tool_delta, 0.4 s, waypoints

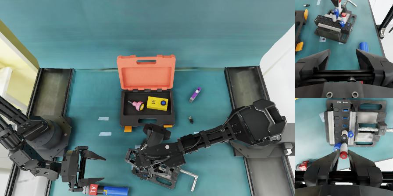R -10 730 70, 2 100 3, 95 -1 -32, 16. L -184 745 53, 85 53 1, 1 2 -100, 60. Camera 873, -2 91 42, 100 2 0

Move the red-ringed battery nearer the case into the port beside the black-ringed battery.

R500499515499500500484 L500500500500500500501
